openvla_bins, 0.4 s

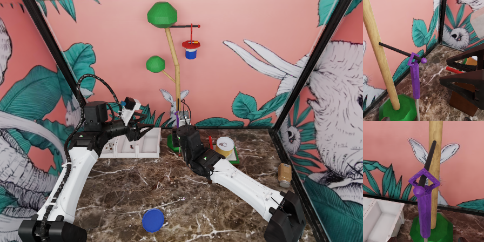R 2 25 754, -17 -50 85, 98 -13 12, 49. L -131 3 692, 82 -19 54, 53 60 -59, 58. Camera 882, -1 -70 -71

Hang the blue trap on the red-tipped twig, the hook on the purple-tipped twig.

done
